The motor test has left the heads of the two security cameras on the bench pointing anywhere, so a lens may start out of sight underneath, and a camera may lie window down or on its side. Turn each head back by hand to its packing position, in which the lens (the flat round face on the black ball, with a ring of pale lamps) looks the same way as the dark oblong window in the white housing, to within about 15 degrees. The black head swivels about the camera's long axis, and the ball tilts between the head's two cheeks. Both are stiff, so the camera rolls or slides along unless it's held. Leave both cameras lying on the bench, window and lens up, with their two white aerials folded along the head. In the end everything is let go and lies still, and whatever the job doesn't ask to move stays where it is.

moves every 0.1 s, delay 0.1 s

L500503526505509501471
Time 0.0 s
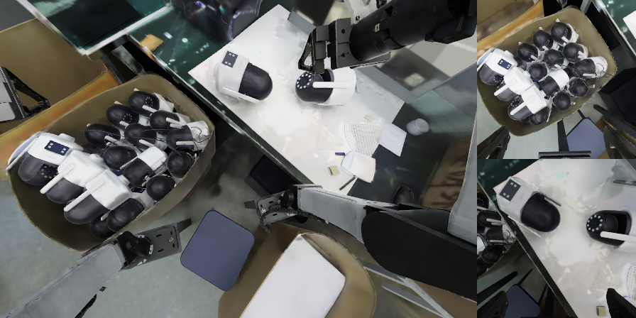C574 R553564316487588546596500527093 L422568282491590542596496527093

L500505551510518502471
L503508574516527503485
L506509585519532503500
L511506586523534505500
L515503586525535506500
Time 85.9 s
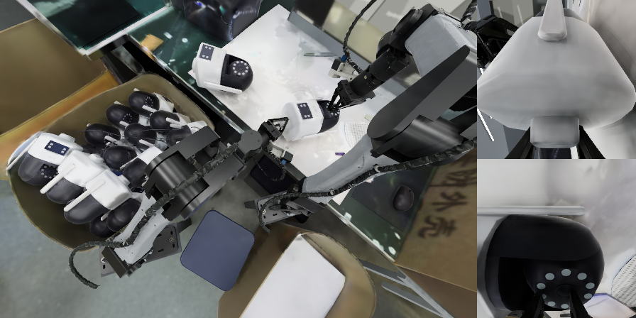C574 R594612322488599493595514527026 L556626314576501565499600499040

R488518482485500494500 L498532491491503508490
R489517482486500497500 L498532491491503508490
R490517483487500500500 L498532492491503508490
R491517483487500502500 L498532492491503508490
R491517483488500503500 L498532491491503508490
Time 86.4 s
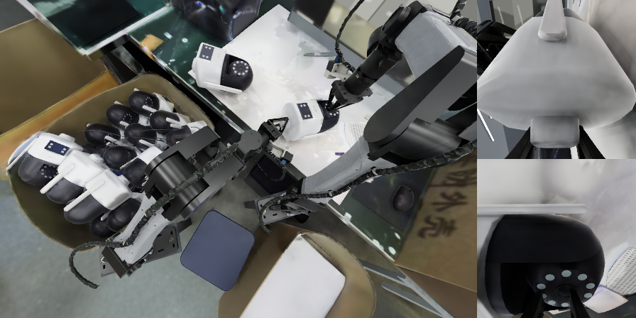C574 R593612322497600490596505527026 L556626314576501565499600499040

R498508493493500499500 L498532491491503508490
R505498503499501496500 L498532491491503508490
R506497505500501495500 L498532492491503508490
R505485506500500496500 L498532492491503508490
R505475506500500496500 L498532492491503508490
R504469505499500496500 L498532491491503508490
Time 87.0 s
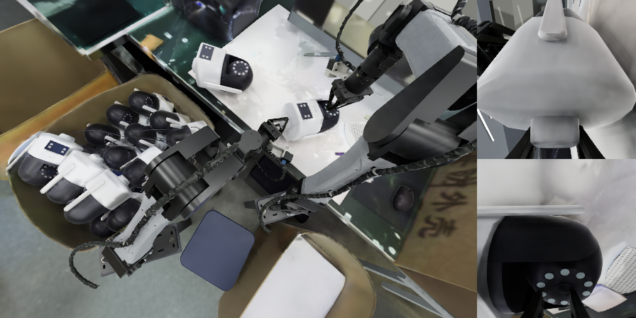C574 R593612322498600491596504527026 L556626314576501565499600499040

R502478500496500497500 L498532491491503508490
R500490495494500498500 L498526493492502506490
R501500493493500499500 L498521494494502505490
R502503494494500499500 L498518495495502504490
R503503497495500498500 L498518495495502504490
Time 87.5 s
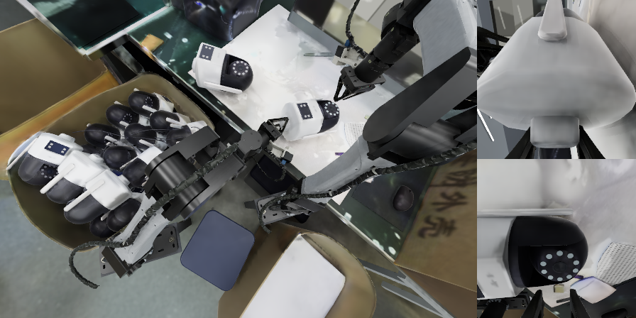C574 R593602325500600494596502527026 L556626314576501565499600499040

R504503498496500497500 L498516495495501504490
R504503499496500497500 L498513496496501503490
R503502500497500498500 L498510497497501503490
R502500500 L498508498498501502490
L498505498
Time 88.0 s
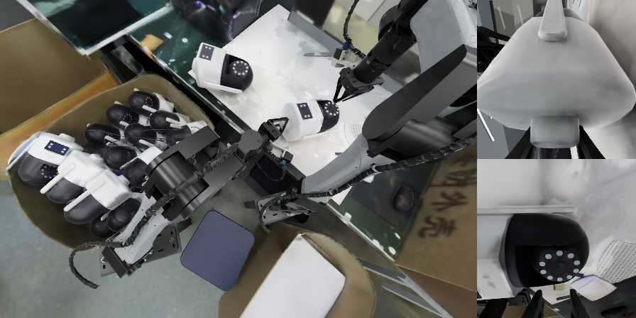C574 R594603324500600491596502527026 L556626314576501565499600499040

L498505498
L499505498
L499505498
L498506498
L498506498
L498505498
L499505498
L499505498
R496489492504500498500 L499505498498501501520
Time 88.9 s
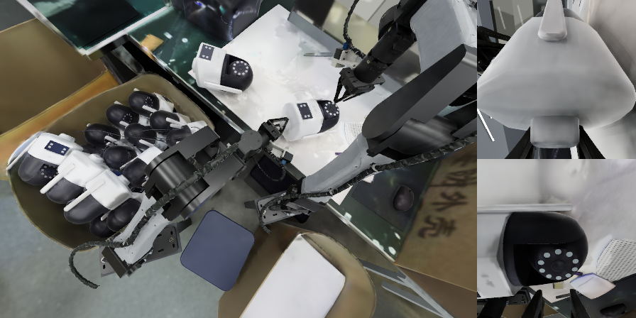C574 R594603324501599490596502527026 L556626314576501565499600499040

R492477483508500496500 L499505498498501501520
R492477483508500496500 L499503499499501501516
R491471479512500495500 L501497500
R491473476512501495500 L501495501
R492484480508501496500 L501495500
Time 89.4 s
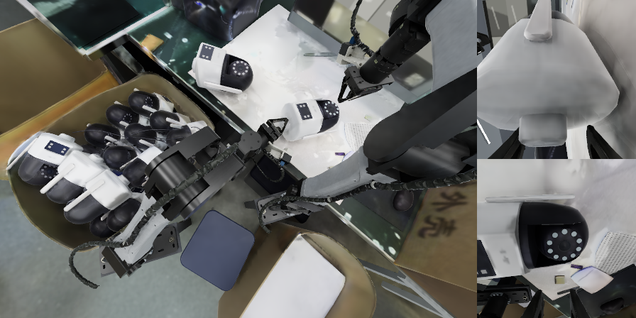C574 R591595318504600498596496527026 L556628314576505565497600496060

R492482479511500495500 L492494494499496501500
R491483478512500495500 L484493488498493503500
R492488480510500496500 L483492488498492503500
R497489490508500496500 L480489491498489504500
R500497499504501498500 L479487496499486504500
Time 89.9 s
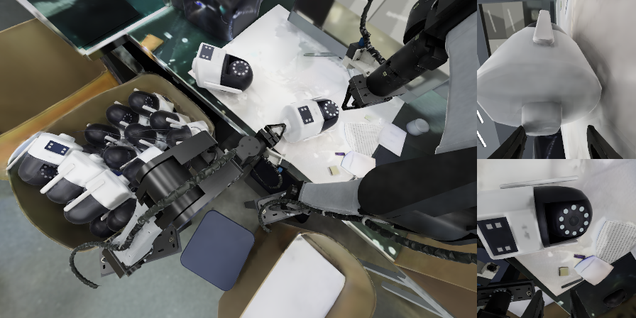C574 R587588308509599510596488526026 L553629308576510564493600493061

R502504502 L476486497499485504500
R502505502 L483475504503487499500
R502505503 L486471507504488497500
R502505503 L487469508505488496500
R502504502 L487468507505488495500
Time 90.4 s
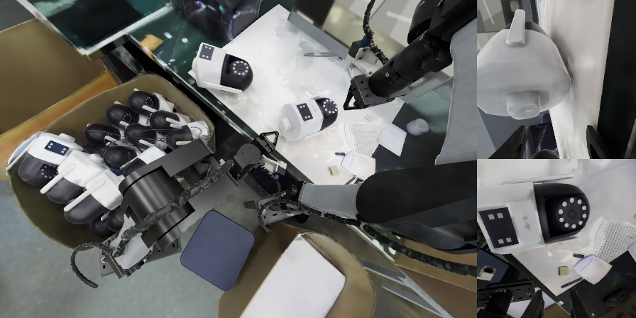C574 R586587307510599511596487525026 L547633303569523569482597486060

R501503502 L488467507505489495500
R501501502 L489466507505489494500
L489465507505490494500
L490464507505490493500
L493464509506491492500
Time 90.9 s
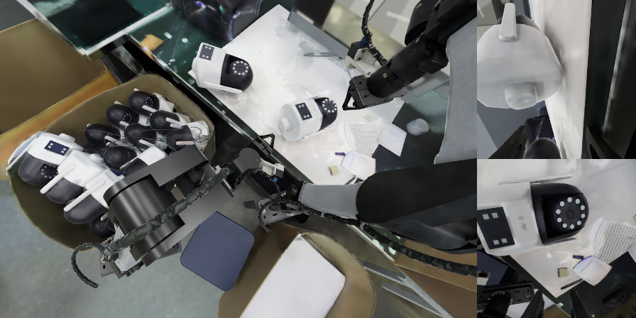C574 R587588308511599512596487525026 L544634300563528572477596483060

L496464511507492491500
L498464512507492490500
L498464512507493490500
L498464512507493490500
L498464512507493490500
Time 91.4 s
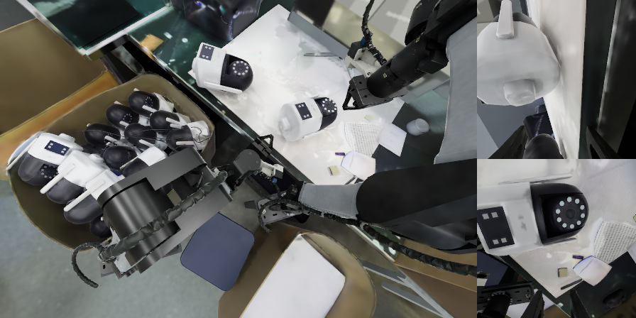C574 R587588308511599512596487525026 L542634300561529573476595482060

L499465511507494490500
L501467509506496491500
L503473507505498492500
L503481505504499494500
L503488504503500496500
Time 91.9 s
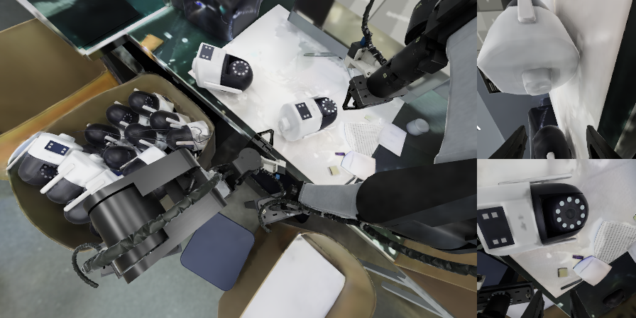C574 R587588308511599512596487525026 L541627302558523578482597484060

L503493503502501497500
L503495502
L503498501
L502501500
L501503499
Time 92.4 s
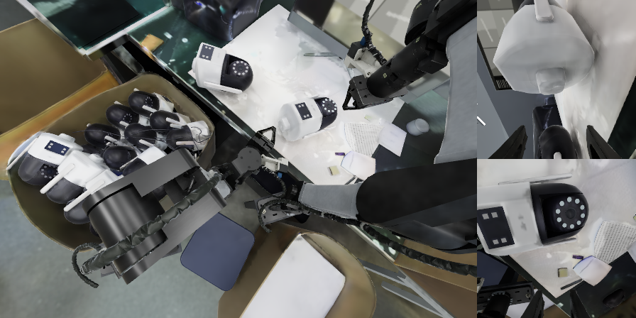C574 R587588308511599512596487525026 L542624303559519578486598487060

L500504499
L500504499
L500504499
L500504499
L500504499
L499504500
L499503500
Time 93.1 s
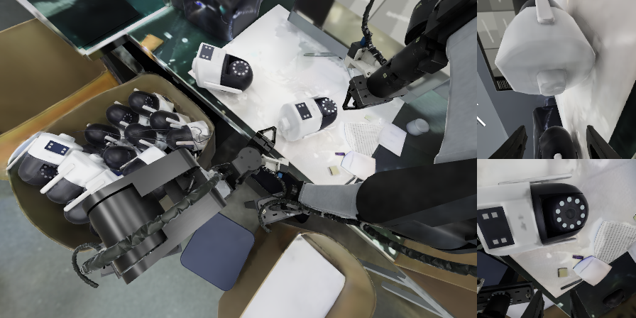C574 R587588308511599512596487525026 L543624302560519578486598487060

L499503500
L499503500
L499503500
L499503500
L499503500
L499503500
L499503500
L499503500
L499503500
L500503500
L500502499
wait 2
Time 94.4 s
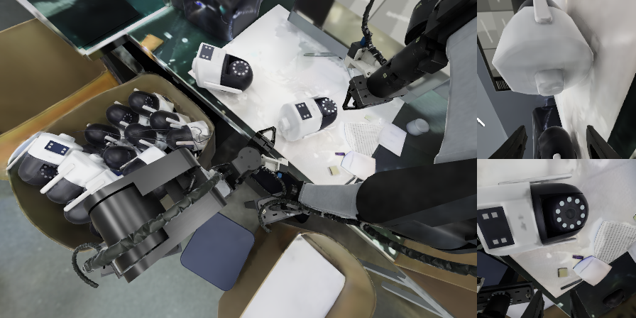C574 R587588308511599512596487525026 L543624302560519578486598487060

done
